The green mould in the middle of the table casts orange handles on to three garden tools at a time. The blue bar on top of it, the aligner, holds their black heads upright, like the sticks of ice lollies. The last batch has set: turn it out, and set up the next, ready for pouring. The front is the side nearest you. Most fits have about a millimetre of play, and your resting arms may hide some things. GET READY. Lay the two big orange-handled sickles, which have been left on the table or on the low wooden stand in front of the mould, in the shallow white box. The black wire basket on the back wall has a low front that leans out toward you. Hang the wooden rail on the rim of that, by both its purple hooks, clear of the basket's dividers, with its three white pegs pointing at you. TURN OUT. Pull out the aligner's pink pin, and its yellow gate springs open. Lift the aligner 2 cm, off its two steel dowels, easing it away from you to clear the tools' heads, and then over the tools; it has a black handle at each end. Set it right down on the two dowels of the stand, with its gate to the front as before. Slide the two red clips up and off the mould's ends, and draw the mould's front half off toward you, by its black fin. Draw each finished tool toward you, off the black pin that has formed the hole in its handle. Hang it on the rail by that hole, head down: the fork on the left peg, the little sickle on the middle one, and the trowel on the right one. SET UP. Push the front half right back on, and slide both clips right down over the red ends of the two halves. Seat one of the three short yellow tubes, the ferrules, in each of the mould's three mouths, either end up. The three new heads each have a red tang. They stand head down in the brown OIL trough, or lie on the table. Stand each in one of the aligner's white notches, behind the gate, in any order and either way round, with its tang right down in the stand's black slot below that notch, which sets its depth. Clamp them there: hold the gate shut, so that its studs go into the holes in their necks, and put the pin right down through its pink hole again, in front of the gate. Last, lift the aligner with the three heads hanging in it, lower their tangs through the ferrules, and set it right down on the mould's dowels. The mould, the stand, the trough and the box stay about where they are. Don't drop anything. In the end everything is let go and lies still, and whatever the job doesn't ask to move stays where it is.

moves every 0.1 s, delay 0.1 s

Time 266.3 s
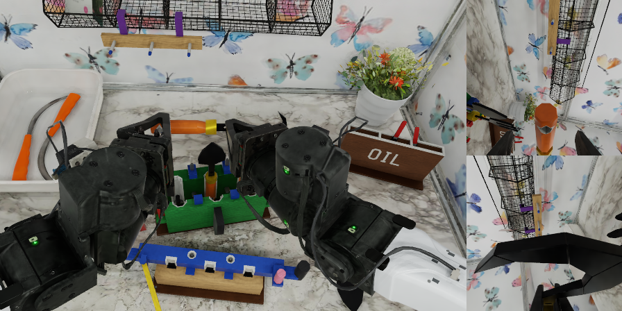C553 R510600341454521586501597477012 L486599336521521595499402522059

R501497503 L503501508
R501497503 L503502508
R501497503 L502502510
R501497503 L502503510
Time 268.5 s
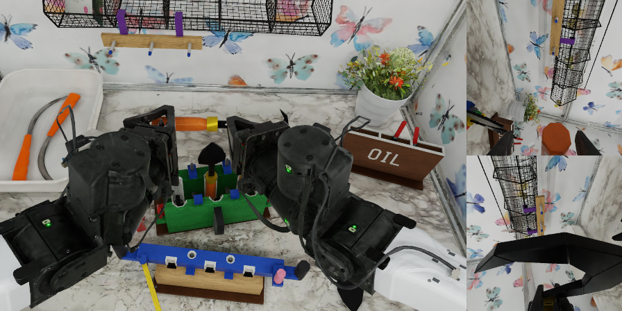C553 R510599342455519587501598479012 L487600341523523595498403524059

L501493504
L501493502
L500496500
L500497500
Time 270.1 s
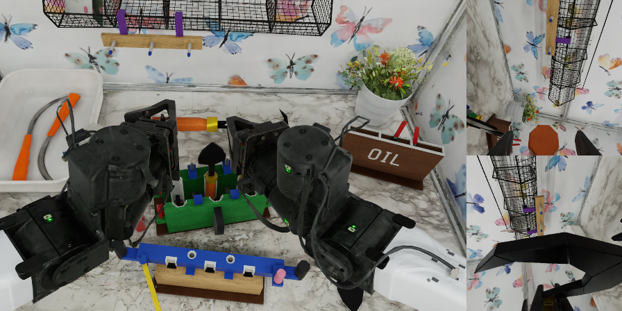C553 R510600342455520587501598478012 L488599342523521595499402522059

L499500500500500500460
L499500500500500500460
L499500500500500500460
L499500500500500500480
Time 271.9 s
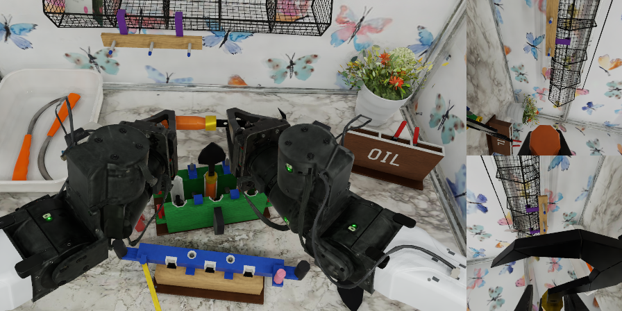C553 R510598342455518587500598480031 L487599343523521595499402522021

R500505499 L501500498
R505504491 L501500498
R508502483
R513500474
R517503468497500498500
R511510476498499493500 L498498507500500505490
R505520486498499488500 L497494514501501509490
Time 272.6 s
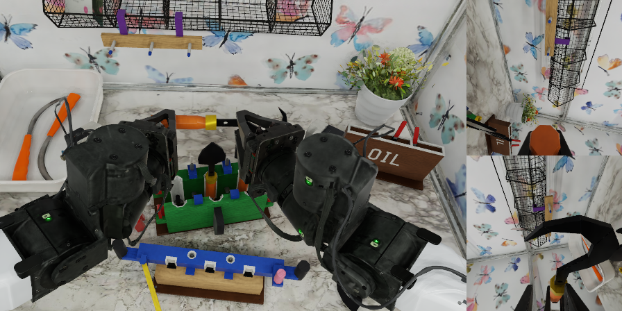C553 R514593337455514588497598483031 L487598343523521595499402522021

R499536496498498479500 L496487525501503516490
R495545499499497472500 L495482535502504521490
R493548500500496469500 L496483539502505526490
R493548500501495467500 L497487538501506528490
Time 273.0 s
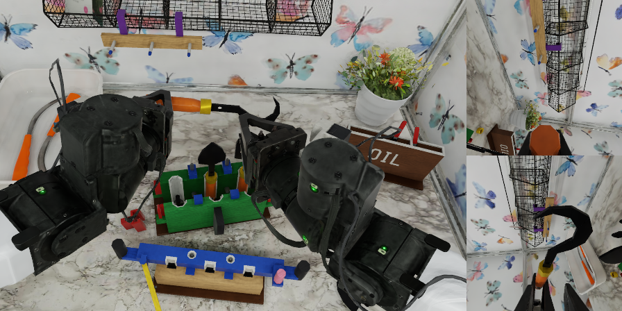C553 R514595336456517588510599486031 L485593350520522595511403520021

R494545499502495467500 L498492537500506530490
R494544499502495466500 L497494536499506530490
R494543499502495466500 L496496533499506531490
R495543499502495466500 L496499531499506531490
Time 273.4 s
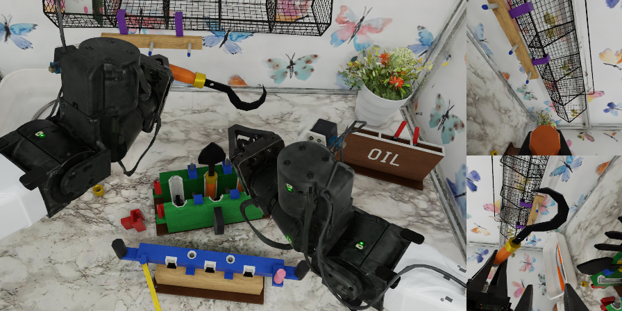C553 R512603338458524588535593492031 L483587362518525595536408517021

R496542499503496467500 L495503529499506531490
R496539499503496467500 L495506528499506530490
R496539499504496467500 L495510525499506530490
R496538500504495467500 L494511523500506530490
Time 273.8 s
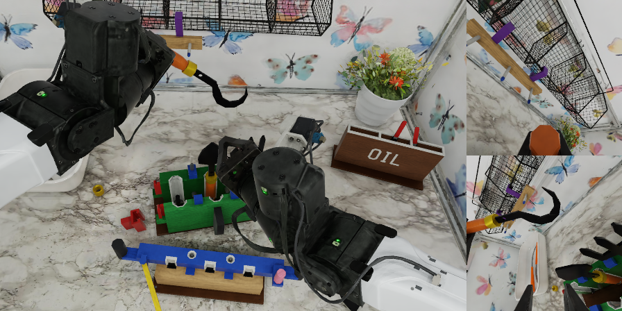C553 R510611339462530588560580498031 L480585370515529594560422515021

R497536500504495468500 L495514520500506530490
R497533500505495469500 L494516518501505529490
R496532500505496469500 L494519515501505529490
R496531500505496470500 L493522514501504529490
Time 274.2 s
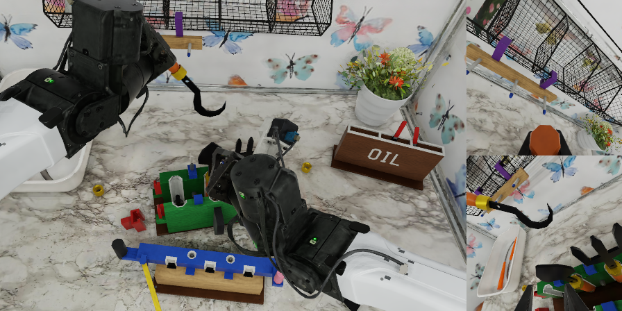C553 R508619340468536588580560505031 L479589375511533594580441511021

R496531501505496470500 L492526512502504529490
R497528501506496470500 L490533511502503529490
R497526501506496470500 L490537510502502530490
R496525501506495470500 L489533510503502529490
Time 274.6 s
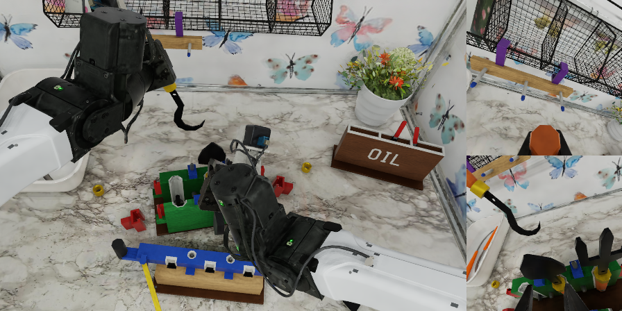C553 R507627342474539589593536511031 L477596376508536593593465505021

R496524502506496472500 L490526513504501526490
R496520502505496475500 L491523516505501522490
R497516501505497479500 L491520518504500519490
R498510499503498485500 L492517519503499513490
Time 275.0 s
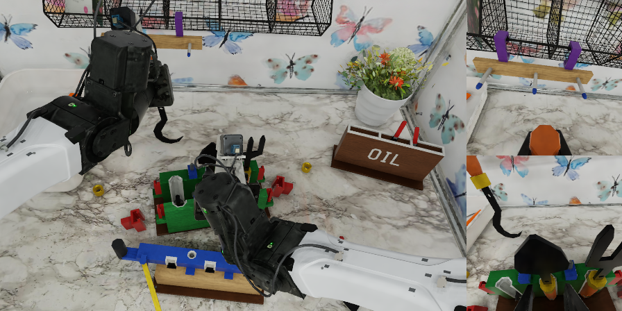C553 R505633343480540590598510517031 L476604377504536593599488501021

R499506498502499491500 L494512519503499509490
R500505497501499495500 L495509517503498505490
R500505497500499496500 L496506516503498503490
R500507496499500497500 L496504516503498502490
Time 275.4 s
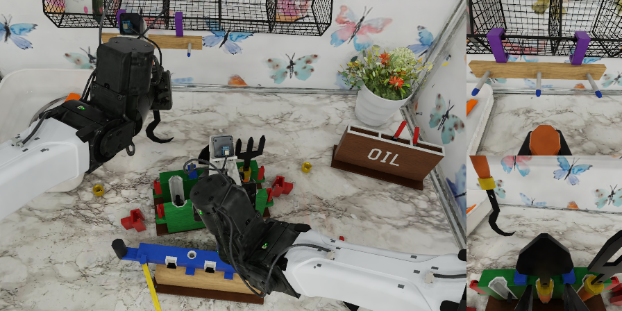C553 R505633344482538591598502519031 L475608380502536593600497499021

R500508496499500497500 L496503517502498501490
R500508496 L497501517503498501490
R500508495 L498498514503498500490
R500508495 L499497511503499500490
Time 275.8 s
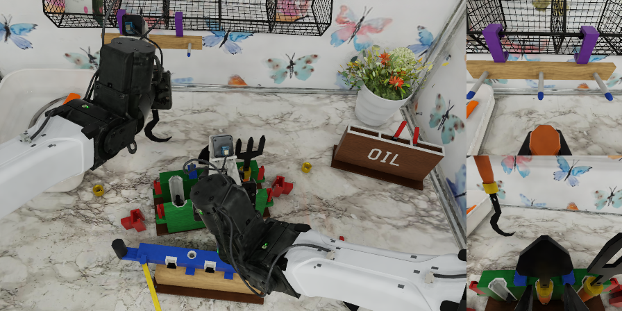C553 R505633344482538591598502519031 L474610383501536593600498500021

R500509495499500497500 L499497509503499500490
R500509495498499497500 L499496509503499500490
R500509495498499497500 L499497509503499499490
R500509495498499498500 L499497509
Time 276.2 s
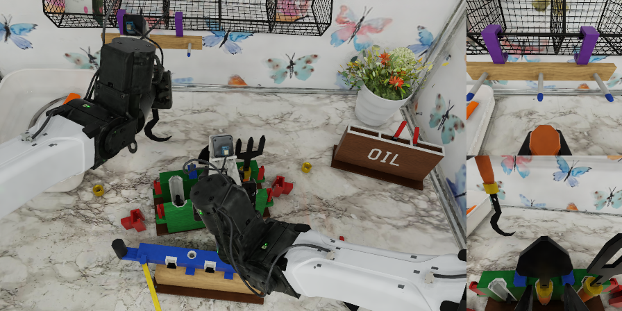C553 R505633344482537591598502518031 L474610383501536593600499500021

R500509495498499498500 L499497509
R500509495498499498500 L499497509
R500509495498499498500 L498498509
R499509495498499498500 L499498508
R500509495 L499498506
R500509496 L500498505
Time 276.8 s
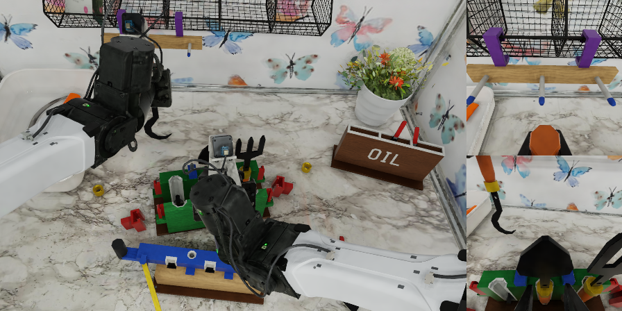C553 R505633343482537591598502519031 L474610384500535594600498500021

R501509496 L500499505
R501509496 L500499505
R501509496 L500499505
R501509496 L500499505
R501509496 L500499505
R501509497 L500499505
R501508498 L500499504
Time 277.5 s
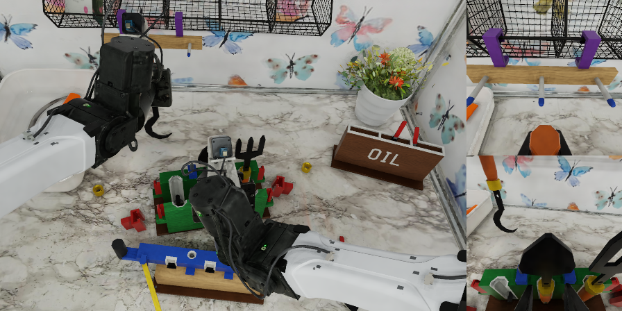C553 R505633343482538591598501519031 L474610384500535594600498500021

R501506499 L500498504
R501505499 L500499504
R501505499 L499499504
R501505499 L499499504
R501505499 L499499504
R501505499 L500499504
R501505499 L499500507
R501505499 L498500509
R501504499 L498500510501499500490
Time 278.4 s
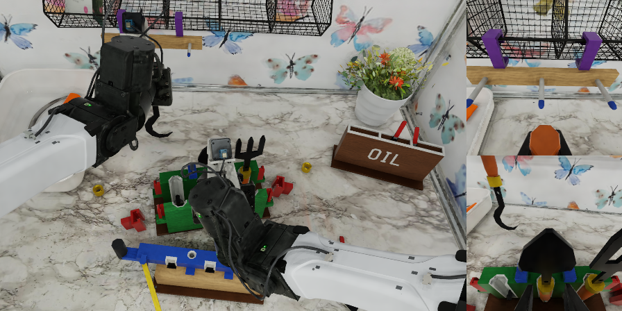C553 R505634343482538591598501519031 L474610385500534594600498501021

R501503499 L498500510
R501502499 L499500510502500500490
L499501510
L499500508
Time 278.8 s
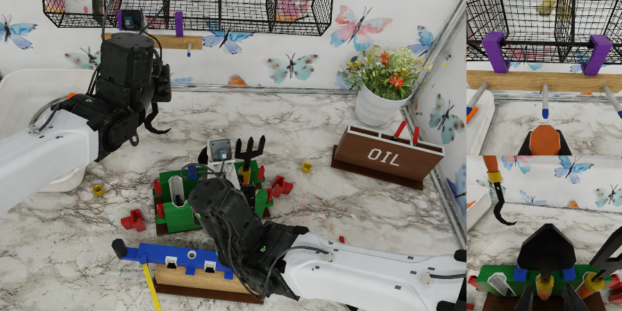C553 R505635343482539590598500519031 L473610388499534594600498502021

L501499505
L502498503
L502497502
L502498502
L502498502
L502498502
L502498502
L502498502
L502499502
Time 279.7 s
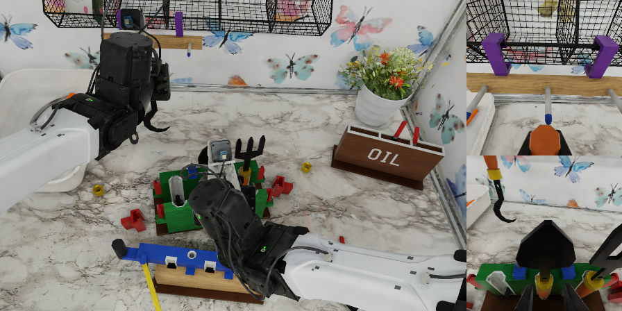C553 R505635342482539590598500519031 L472610389499533594600498502021

hold
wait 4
L500500501
L500500502
hold
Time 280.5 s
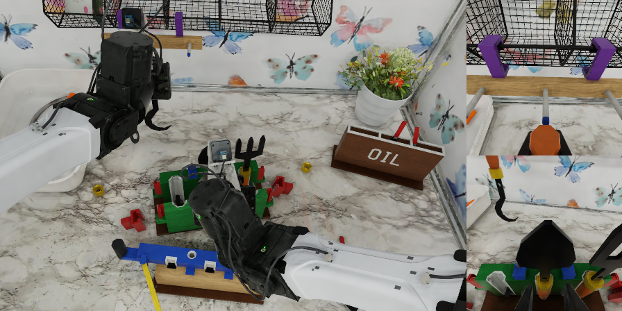C553 R505635342482539590598500519031 L473610390499533595600498501021

hold
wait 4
L500501502
L500501504
L500501507
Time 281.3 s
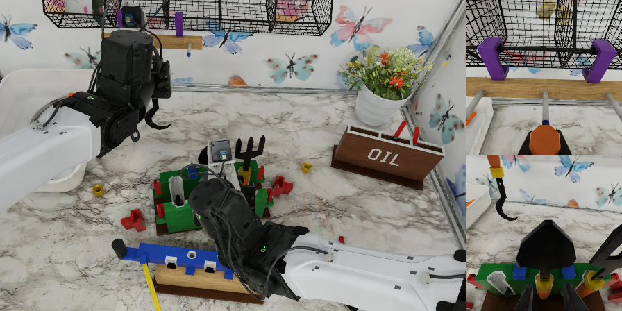C553 R505635342482539590598500519031 L473610390499532595600498501021

L500502508
L500503506
L500503505
L500503506500500501490
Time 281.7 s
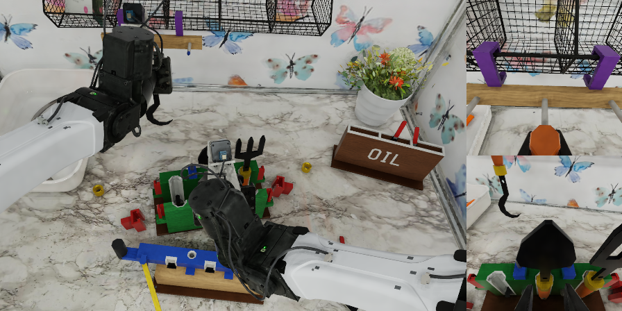C553 R505635342482539590598500519031 L473610393499532595600498501021

L500503506
L500503507
L500502508
L500502508
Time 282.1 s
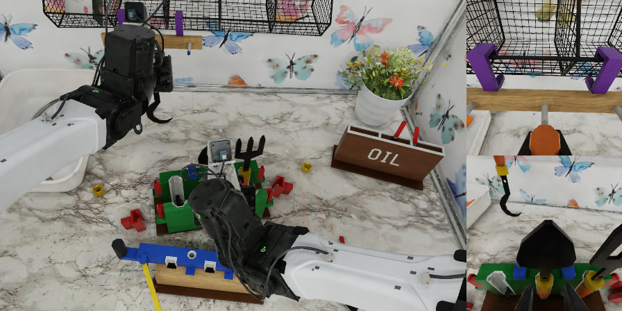C553 R505635342482539590598500519031 L473610395499531595600498501021

L500503507
L500503507
L500503507
L500502504
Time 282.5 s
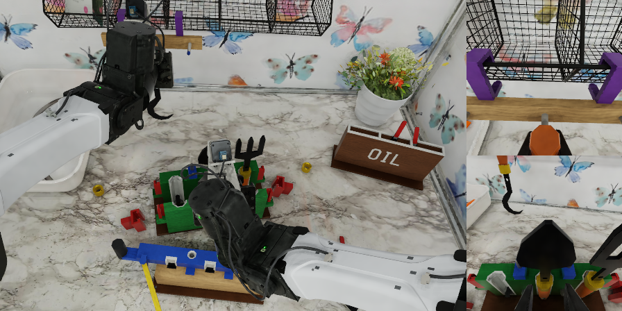C553 R505635342482539590598500519031 L473610398499531595600498502021

L500502501
hold
L500502499
L500502499
L500502499
hold
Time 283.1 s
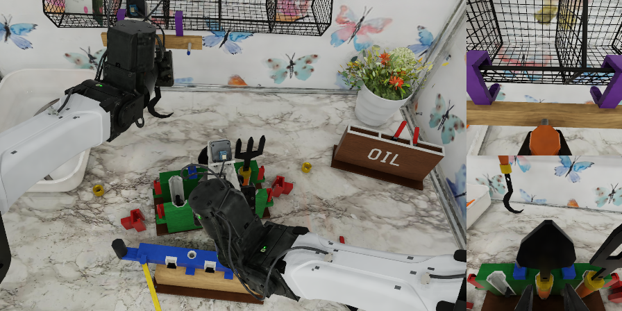C553 R505635342482539590598500519031 L473611399499531595600498502021

hold
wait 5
R498504508 L500501499500500500519
R496509515 L500501499501500500519
R494513522 L499501499501500500516
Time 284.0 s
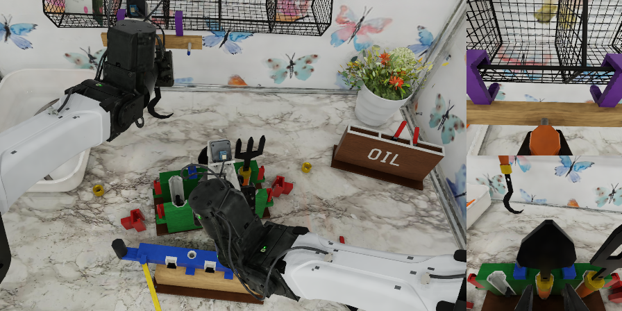C553 R505636343482540590598500520031 L473611399499531595600498501030

R491516527
R492507522 L500500489
R492498515503500502500 L500498479
R493492509504499502500 L499496469
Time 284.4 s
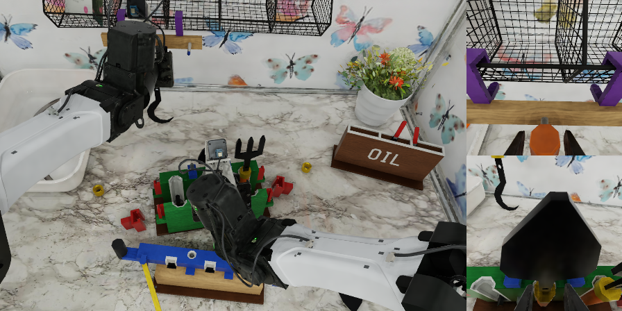C553 R504642347483542589598499519031 L473612398499532595600499501038

R494492508504500502500 L498484464
R495494508 L490472466505499498500
R495496507 L482468471506498497500
R496497507 L476474478505498498500
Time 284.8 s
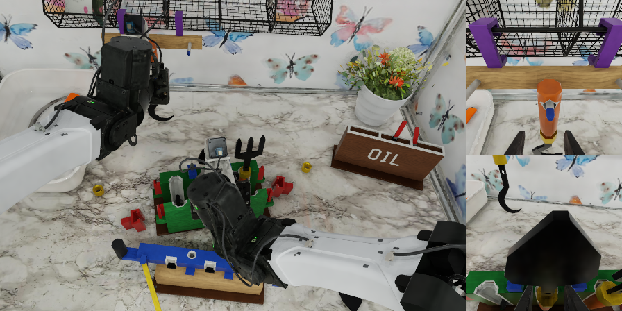C553 R503641348482540590598501519031 L471613389500535594600500500038

R496497507 L476481483504498498500
R497498507 L478488487503499499500
R496498507 L483491489
R496498506 L488491490
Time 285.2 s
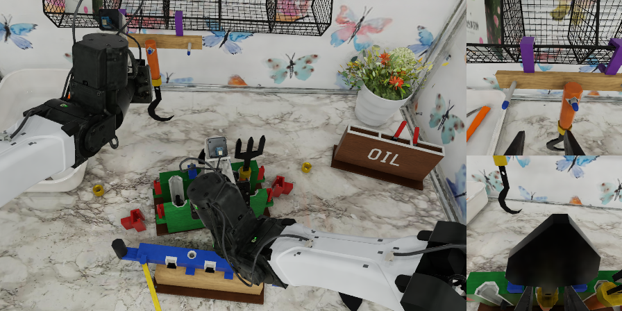C553 R503641348482540590598501519031 L464608385498533594600499503038

R496498506 L490489491
R496498507 L491489491
R497498507 L490489491
R497498507 L490490490
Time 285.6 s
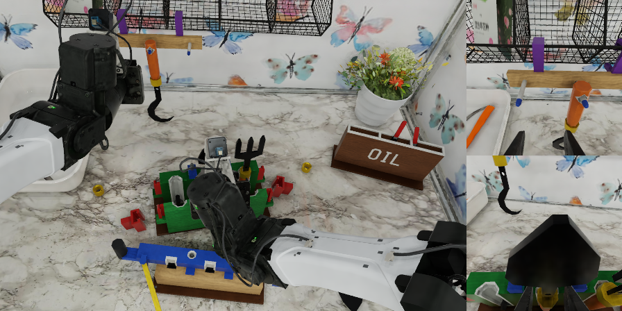C553 R503641348482540590598501519031 L461607383498533594600499502038

R496498507 L491491491
R496498507 L494492492
R496498507 L497493493
R496498507 L498495494
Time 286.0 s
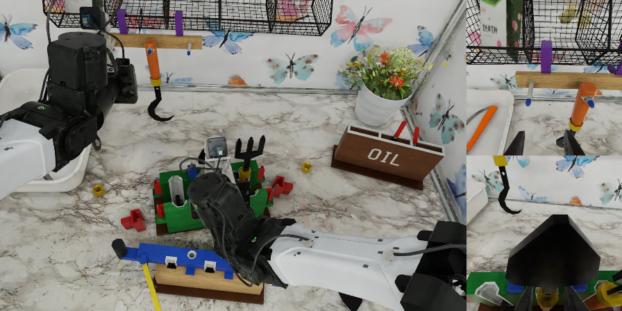C553 R503641348482540590598501519031 L459606382498532595600499502038

R496498507 L498495494
R497498505 L498495494
R499498504 L498494494
R501498502 L498495494
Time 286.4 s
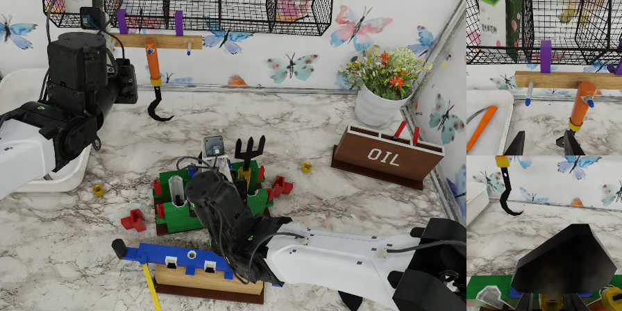C553 R502641349482539590598500520031 L459606382498532595600499502038

R501498502 L498494494
R501499502 L498494494
R501499502 L498494494
R501499502 L498494494
R501499502 L498494494
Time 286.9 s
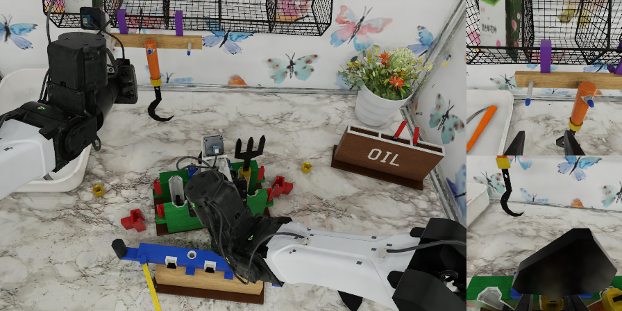C553 R502640349482539590598500520031 L459606382498532595600499502038

R501499502 L498494495
R502499502 L499494498
L500497499
hold
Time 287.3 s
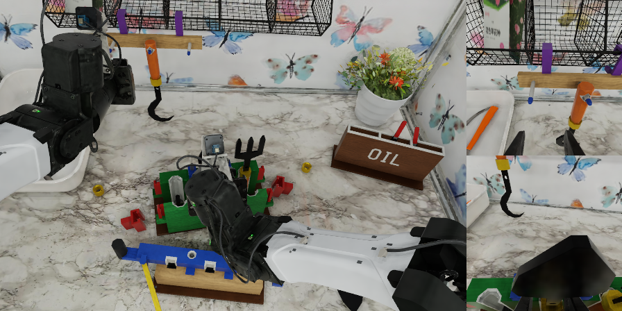C553 R502640349482539590598501519031 L459605381499531595600499502038

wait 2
R501500501
R502500502499500499500
R502501502
hold
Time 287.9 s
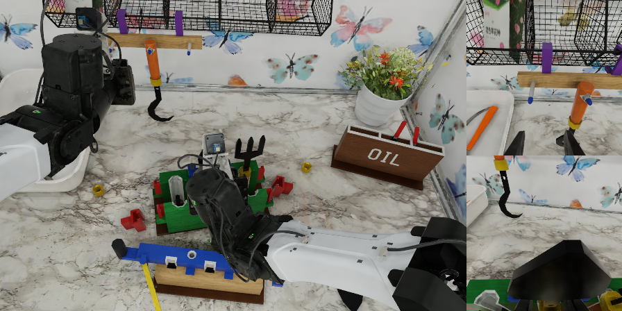C553 R503640350482538591598501519031 L459605381499531595600499502038

R501503499
R500503498
R500503498
R500503498
R500503498
R500503498
R500503498
R500502498
R500502499
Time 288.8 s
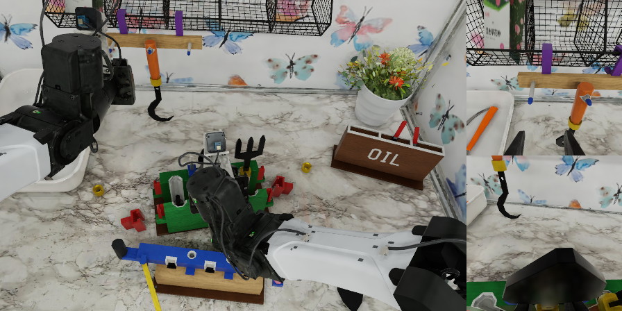C553 R503640350483539591598500519031 L459605381499531595600498502038

hold
hold
hold
R500500499500500500468
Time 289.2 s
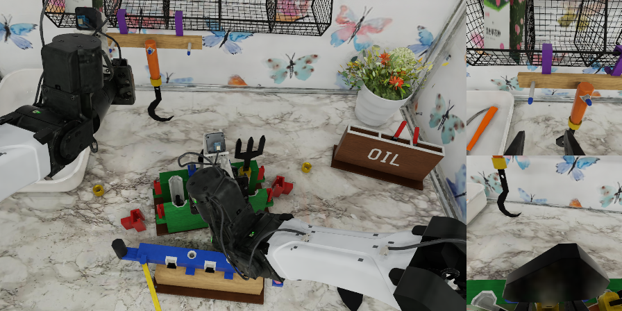C553 R503640350483539590598500519031 L459605381499531595600498502038

R500500499500500500468
R500500500500500500488
R500499500500500500489
R500499500500500500488
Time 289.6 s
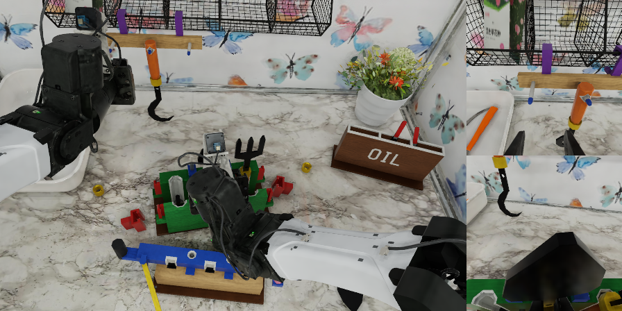C553 R503640350482540590598500519012 L459605381499531595600498502038

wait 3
R500499501497500500490
R500499502495500499490
R501499497495500499490
R502499493497501500490
